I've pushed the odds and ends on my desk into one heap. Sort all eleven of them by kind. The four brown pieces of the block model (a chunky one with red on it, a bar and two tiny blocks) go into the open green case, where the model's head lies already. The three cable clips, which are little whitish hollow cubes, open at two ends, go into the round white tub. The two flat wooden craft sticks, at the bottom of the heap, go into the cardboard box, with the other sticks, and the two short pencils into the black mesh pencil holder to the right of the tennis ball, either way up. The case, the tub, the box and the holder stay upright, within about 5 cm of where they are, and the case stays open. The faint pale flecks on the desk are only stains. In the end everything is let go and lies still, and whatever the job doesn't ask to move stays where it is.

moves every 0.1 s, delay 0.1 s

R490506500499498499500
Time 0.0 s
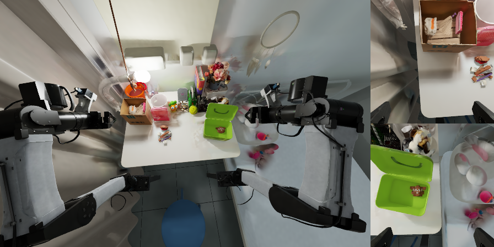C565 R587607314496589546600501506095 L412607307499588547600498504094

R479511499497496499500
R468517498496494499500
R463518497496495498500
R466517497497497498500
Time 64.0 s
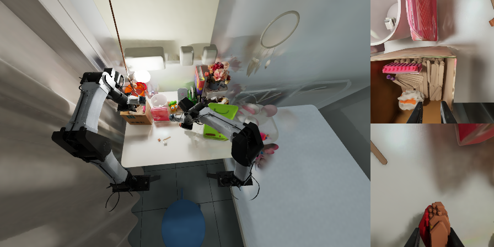C565 R503664325471595509517496599033 L430637337520597509505508400022

R534459498503498505490 L521489480504491502500
R534460496503497506490 L519494481504489503500
R540461494503497505490 L521499475503487504500
R533462496503497505490 L517495482504489503500
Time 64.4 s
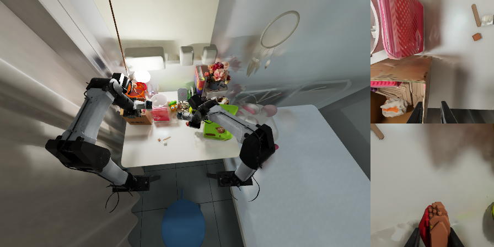C565 R515660326472596508518497598033 L439637328517598507511505401022

R533463496504497506490 L519497485505489503500
R534465494503497506490 L520502488504488503500
R540467491503497505490 L523510483503487503500
R532466493503497505490 L519506488504489502500
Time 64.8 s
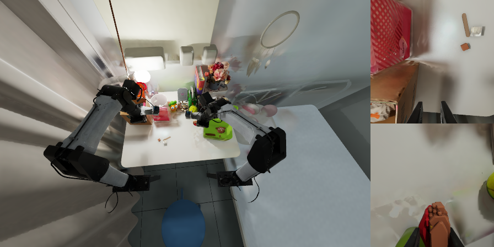C565 R527658326472596507519498598033 L447641321512599505519503402022

R532467492504497505490 L519507491504488502500
R533468491503496505490 L520510494505488502500
R541470489502497504490 L524516491504487502500
R532471491503497504490 L519510493504490501500
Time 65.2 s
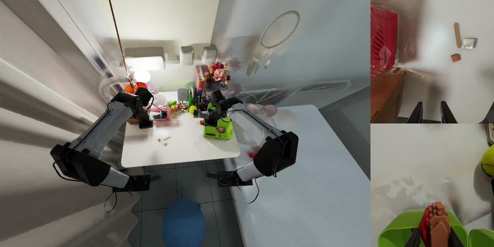C565 R538655326471595507520499598033 L454647316507600502527501404022

R523473490503496504490 L519510497505490500500
R516473489504495505490 L520514499504489500500
R518473489504496505490 L524522495502488501500
R515473491504497505490 L520517497502491501500
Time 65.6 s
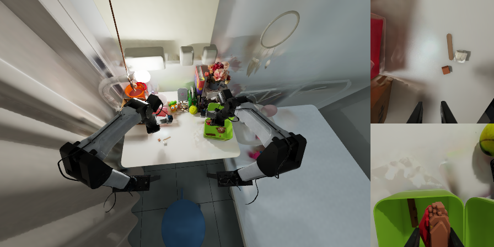C565 R547654325472596505520500598033 L461653312504600502534500406022

R507473492505497504490 L518519499502491501500
R500474492505497505490 L516519500502491501500
R497474493505497505490 L516520499502492501500
R497475493505498505490 L515518498501493501500
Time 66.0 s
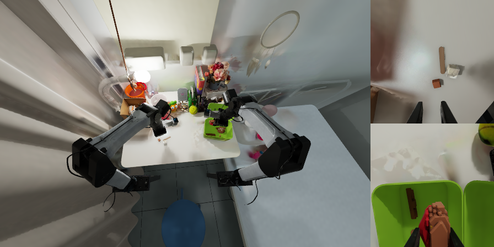C565 R551653325472596505520501598033 L468659309502600500540499408022

R497475494504498505490 L512514500502494500500
R498477495504498504490 L509510502502494500500
R499483497503499503490 L507509502502495500500
R499490500503499502490 L507508501502496500500
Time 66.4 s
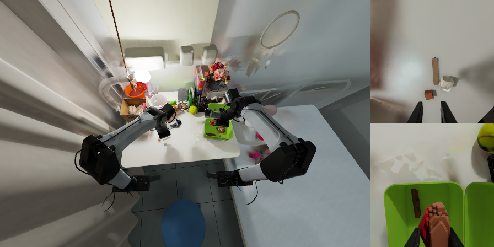C565 R550649323469595506518499598033 L472664308500600499544499410022

R500494503 L506507501502497500500
R500497504 L505507501502497500500
R501498504 L505507501502497500500
R500499504 L504507501
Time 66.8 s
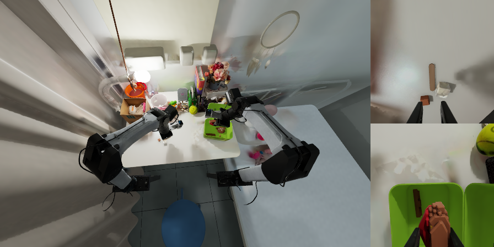C565 R550647322467594507517498599033 L474666307500600498547499412022

R500499503 L502505501
R500500502 L501503502
L500502502
L499501503
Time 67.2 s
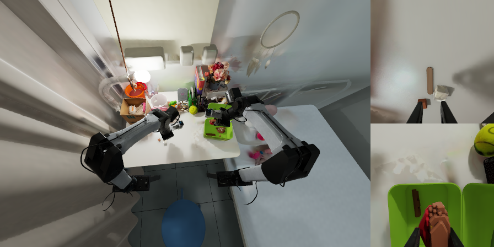C565 R550647323467594508517498598033 L475667307499600498548499412022

L499501502
L499501502
L499500502
L500499502
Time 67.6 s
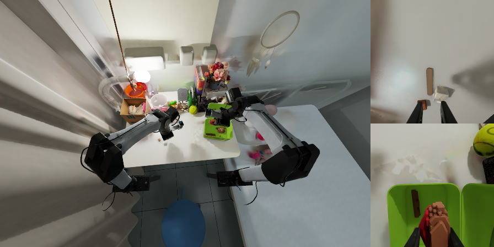C565 R549647323467594509517497598033 L475668307499600498548499412022

L500498502
L500498501
L500497501
L500497501
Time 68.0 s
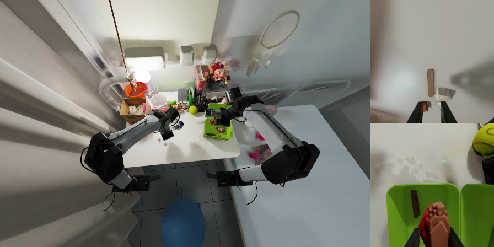C565 R549647323467594509517497598033 L475668307500600499548499412022

L500497500
L500497500
L500497500
L499508501
L499519501
L499528501
L501532502
R501511499499502499490 L503529504
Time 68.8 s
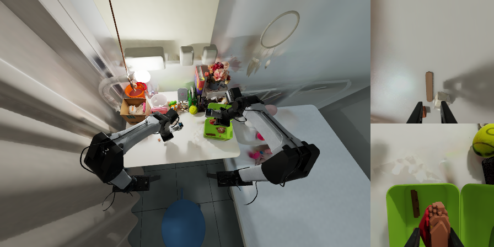C565 R549647323467594509517497598033 L474672306500600500548500412022

R500521500 L503527504
R501535500499504499490 L502524503
R500541502500506499490 L501522502
R500531505501505499490 L500518501
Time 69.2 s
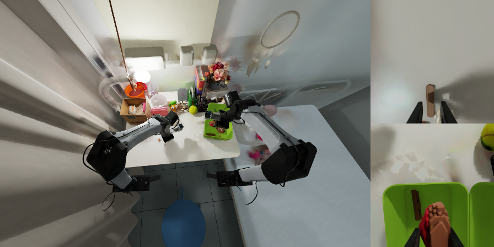C565 R550654322468594507519499598033 L475677307501600501548501412022

R499531508503505500490 L500515500
R498534510503505500490 L500512500
R498531506502504500490 L499512499497500501500
R498529506501504499490 L498511498497500501500
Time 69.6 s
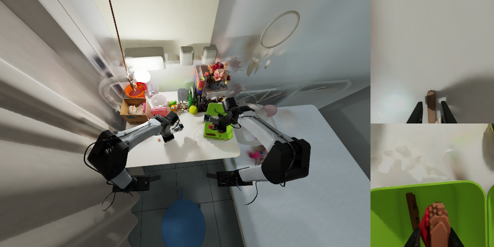C565 R551664321469594509523498597033 L476679308502600502548501412022

R497527508501504499490 L498511498497500502500
R497529506501504499490 L498509498497500502500
R498530503499503499490 L498506499
R498521503 L499504499
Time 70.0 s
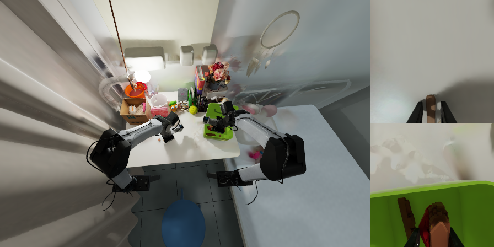C565 R551671322469595511527497596033 L475681308501600501548500412022

R497513504 L499504499
R497508503500501500514 L499504499499500500478
R498507500499501500513 L499504500499500500478
R498507498498501500512 L498504498499500500492
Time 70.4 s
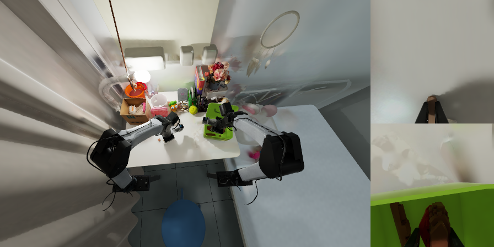C565 R551673323469594513528496596039 L475680308501600501548500412009

R498507497 L498504498499500500492
R498507497 L498504498499500500492
R499506498 L498504498
R500503499 L498504498
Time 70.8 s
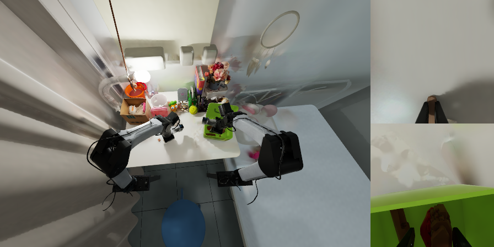C565 R550675323470595512529497596045 L475681308501600501548500412009

L498504498
R500488500501498500500 L498494498
R500476500 L498485498
R500457501501495500500 L494469500499501500492
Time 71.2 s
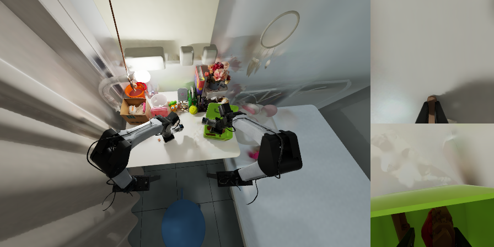C565 R550675322470595511529499596045 L475680308500600501548500412009

R500439503502493501500 L490453502500503499492
R499428502503492501500 L480441509504508496492
R500427495501491501500 L469433511507512494492
R489449486498496501488 L465434510509515493492
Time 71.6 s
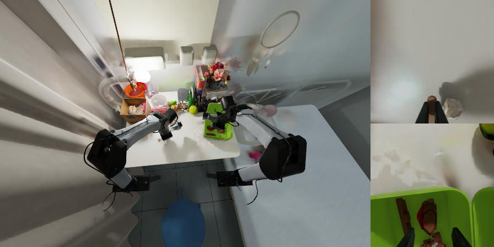C565 R549660326469594513525495597045 L471673309499600499547499412009

R477469480496500501488 L468439510509516493492
R468484477495504500493 L475447507508517493492
R462491481496508500500 L477452506507517493492
R463494488499513500500 L478452506507516493492
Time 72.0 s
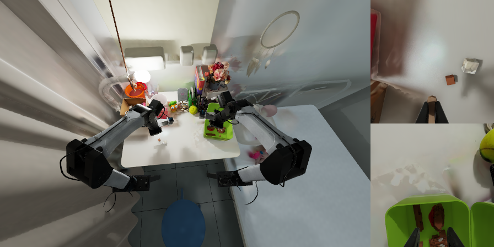C565 R541652322469595508522499598033 L459660313503600505537503407009

R462496492500515500500 L478451507508516493492
R475496497501513500500 L487458504507513493492
R475499499502514500500 L487459504507514493492
R472502499501515499500 L485459505507514493492
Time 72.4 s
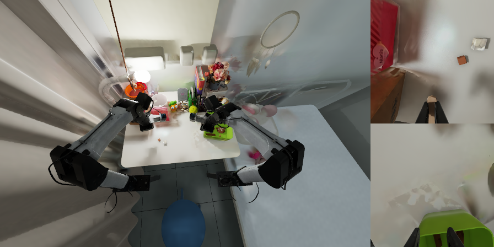C565 R529653317471595508530501595033 L451652317507599508528505404009

R463505497501516499500 L480455509508515492492
R471504498501512499500 L487461506508512493492
R471503502501513500500 L488464507508513494492
R468500505502515501500 L489466508507514494492
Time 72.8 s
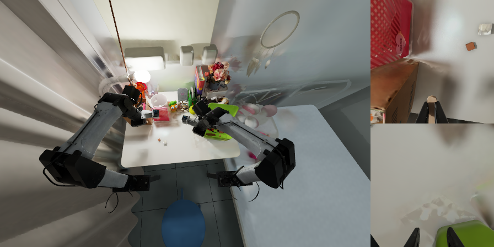C565 R519656313475596509539502592033 L444644321512599511520508402009

R460500504503516501500 L483463514508515493492
R466498504503512501500 L488470511506512494492
R467497504503513501500 L491477511504513494492
R466497505503514501500 L492479512504514494492
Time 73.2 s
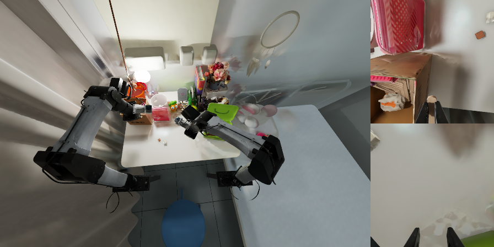C565 R509659310477597510548502587033 L437638326515598515511513402009

R459499504503515501500 L488477519505514493492
R467498502503511501500 L491479513505511494492
R467499503503512501500 L495481512505511494492
R466498504503514501500 L497483512504511494492
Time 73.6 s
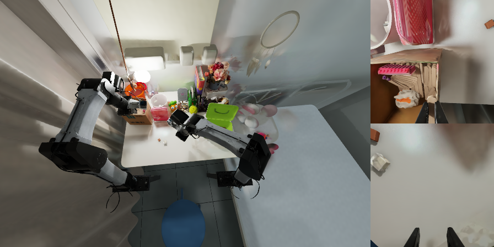C565 R498661308480597512557501582033 L431635333519597515503515401009

R458500502502515501500 L495482519505511494492
R469500500501512500500 L497484514505509495492
R472501498501512499500 L499485508504508495492
R471500499501513499500 L501483504503508495492
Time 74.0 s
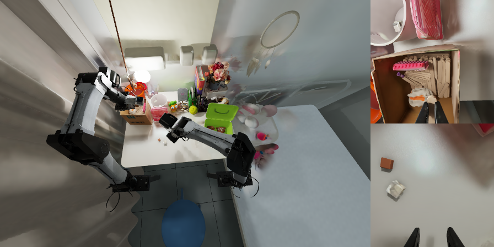C565 R486663307480597515565501576033 L427635340522596516497517402009

R463501499501514499500 L500482508504507495492
R471501498501511499500 L501484505504506495492
R476502497501511498500 L504486499503504496492
R480501499501512498500 L506486495502503496492
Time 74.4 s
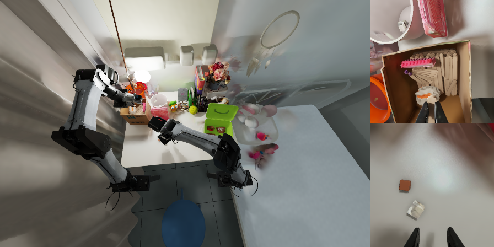C565 R474665305482597516572502570033 L425634344524596516492518402009

R478500501501511498500 L507484496503503496492
R480501499501509498500 L507484496503502496492
R487501499501508498500 L506485497503502496492
R492500500501507498500 L505487497503502497492
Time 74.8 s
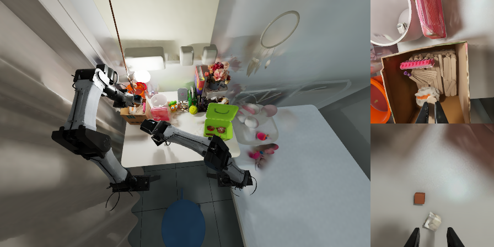C565 R466667303483597517578502563033 L426634343526595516491518402009

R493498502501506498500 L503489497503501498492
R493497503502505498500 L502491497
R493498502502504498500 L501492498
R495499501502504498500 L500493498
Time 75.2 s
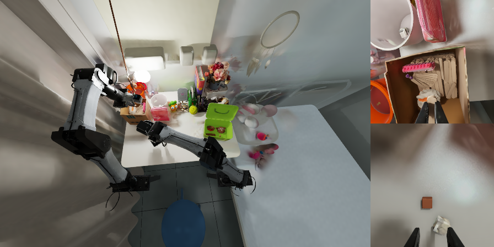C565 R463668303485597517581502559033 L427632343528595516490520402009

R495499501502503498500 L499495498
R495499502502503498500 L499498499
R497498503502502498500
R500498504502502498500 L500503500
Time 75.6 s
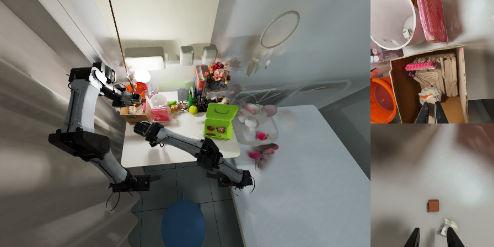C565 R460668302486597517582502557033 L427630343528594518490522403009

R503497504 L500503500
R503497504 L500503500
R501497504 L500503500
R501497505
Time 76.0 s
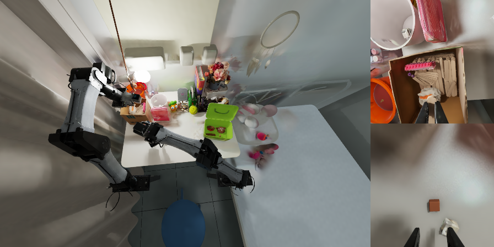C565 R460668302487598517583501556033 L427630342528594518490521403009

R500497504
R501498503
hold
hold
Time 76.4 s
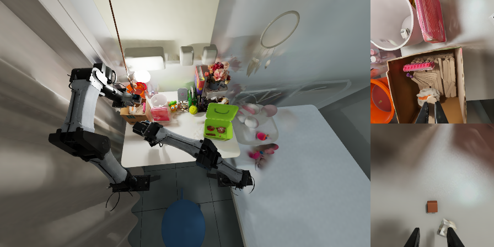C565 R460667303487597519583500556033 L427631342528594517490521403009

hold
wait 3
R496512503500497501500
R493524506500495501500
R494531506500495500500
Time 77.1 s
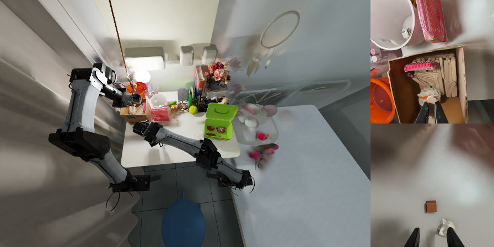C565 R460668303488597519583499556033 L427631343528594518490521403009

R496534504499496500500
R498528502 L500513500496499502492
R497520502 L499525500492498504492
R496510503 L499539500489496505492
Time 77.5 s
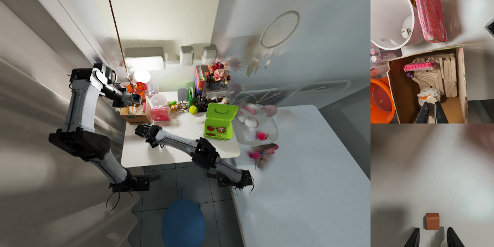C565 R460677303489598519581498558033 L427631342528594517491520403009

R496506503 L498550501486495506492
R498504502 L500550502486496506492
R500505501 L500550504486496506492
R501505500 L499548503487495507492
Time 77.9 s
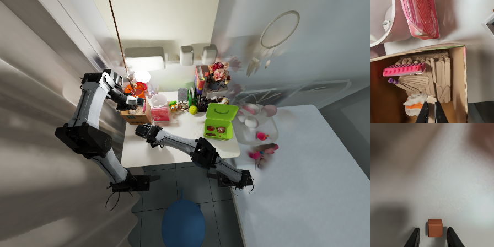C565 R459678303487597520581499559033 L426642342523597508493509401009

R501505500 L499544501488495506492
R501503500 L499542499488495506492
L499531500491497504492
L499522500494498503492
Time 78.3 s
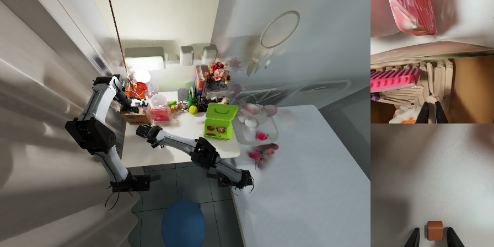C565 R459680303487597518580499560033 L426652342519598500496500400009

R500498501500500500468 L500516499495499502515
R500498501500500500468 L501515499495499502515
R500498501500500500486 L501514498495499501512
R500498500500500500487 L501514498495499501500
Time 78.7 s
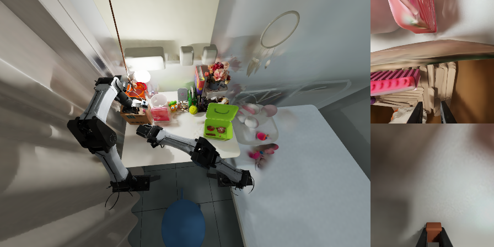C565 R459680303487598518580500560015 L426653342518598499497499400022

R500498500500500500487 L501513498496499501500
L501509499497500501500
L501505499
hold
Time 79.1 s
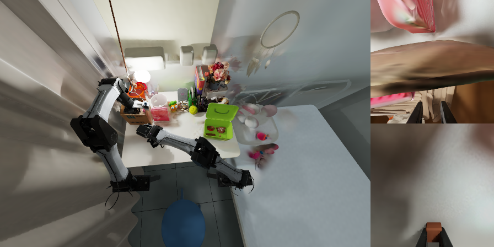C565 R459680304487598518580500560015 L426656342517599496498496400022

R500488500 L500490500502501498500
R499478500 L500478500505502497500
R507465500500499500490 L501463500510503495500
R518459500499497499490 L502448501514505493500
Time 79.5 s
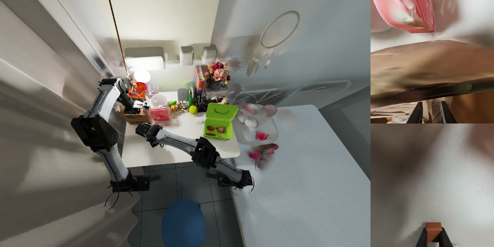C565 R458676304486597518580500560015 L426656342517599495498496400022

R535466499497494497490 L504441500516505493500
R544466500497493497490 L503438500517505492500
R547467501497491499490 L502440500517505493500
R531474500498492501490 L501452500514504494500
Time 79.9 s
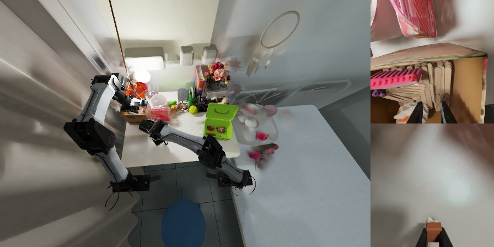C565 R468669304490598514578499563015 L427647342520598503494505400022

R529480499498491501490 L504459494511503495515
R531483499498490500490 L507464488509502496515
R539483497497489499490 L510464484509501496508
R529481499498491501490 L510468485508501496500
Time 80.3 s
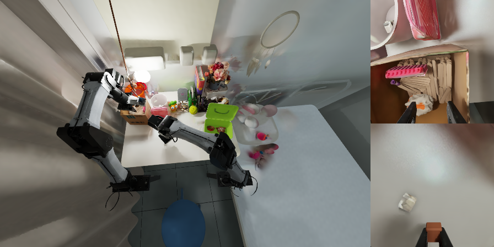C565 R480666305492599510573499569015 L428640341522597509493511401036

R530478501499492502490 L514474483507500497500
R533480500498491502490 L518482480505498499500
R541482497497489500490 L523487474504497500500
R531484498498491501490 L517484482505497500500
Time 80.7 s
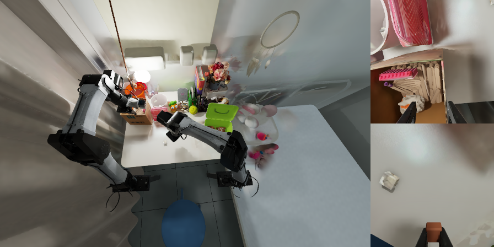C565 R491661306492599507568500573015 L431637335523597509493511401036

R532484498497491500490 L513484484506496501500
R535486496497490499490 L512487484506495502500
R544487494495488498490 L515492478504494503500
R536487494496491499490 L512489484505495502500
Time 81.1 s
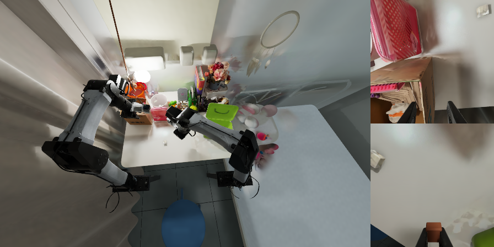C565 R501658308492600504562502578015 L437638327521597508495509400036

R536487495496490499490 L513490486506495502500
R538488493496489499490 L512493486505494503500
R545490491495488498490 L514498482504493503500
R536490492496491499490 L512494488505494502500
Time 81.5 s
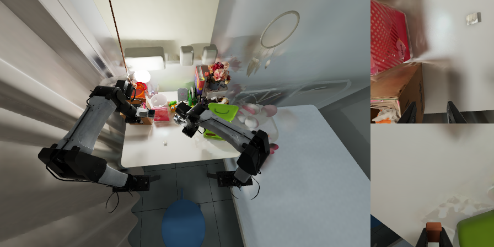C565 R513656309494600500556503583015 L442640321517598506498506400036

R536490493496490499490 L511495489505494502500
R538492492495489499490 L512496490505493502500
R545493490494488498490 L515500486504493502500
R537493491495490498490 L512497490505495501500
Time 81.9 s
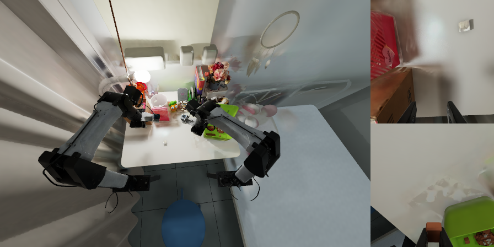C565 R525654310496600497550505586015 L447643315513599504502504400036

R536493491495489498490 L511498492505494501500
R538494490495488498490 L512499493505493501500
R545496489494488498490 L514503490504493502500
R538495490495491498490 L512499493505494501500
